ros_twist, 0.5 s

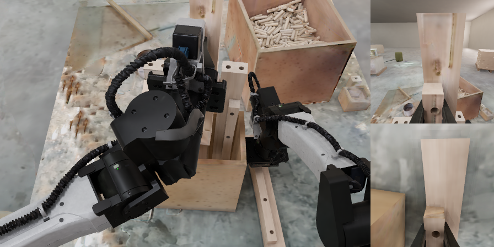R 444 -146 45, 15 9 -98, 17 -98 -7, 20. L 345 13 514, 98 -8 18, -8 -100 1, 19. Camera -71 -8 882, 60 5 -80, 9 -100 0

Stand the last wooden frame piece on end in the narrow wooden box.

right_twist: {linear: {x: 0.005, y: -0.037, z: 0.099}, angular: {x: 0.01, y: -0.06, z: 0.00}}
right_gripper: {position: 0.000}
left_twist: {linear: {x: 0.004, y: 0.003, z: -0.101}, angular: {x: 0.00, y: 0.00, z: 0.00}}
left_gripper: {position: 0.000}
